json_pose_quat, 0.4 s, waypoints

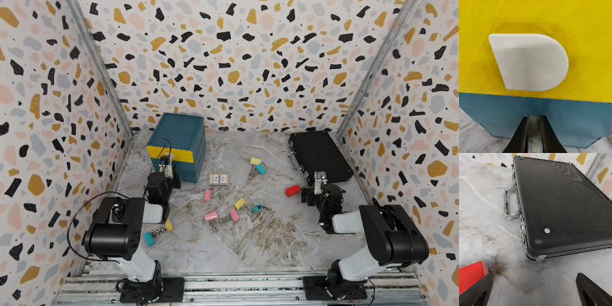R 365 -323 60, 88 -13 -46, -6 -98 17, 89. L 420 288 124, 97 -4 -23, -4 -100 -1, 13. Camera -147 76 874, 66 -3 -75, -1 -100 3
{"right": {"position": [0.365, -0.323, 0.060], "rotation": [0.086, 0.856, 0.019, 0.510], "gripper": 0.089}, "left": {"position": [0.420, 0.288, 0.124], "rotation": [0.009, 0.786, -0.020, 0.618], "gripper": 0.013}}

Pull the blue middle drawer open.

{"left": {"position": [0.369, 0.292, 0.103], "rotation": [0.006, 0.857, -0.024, 0.515], "gripper": 0.000}}
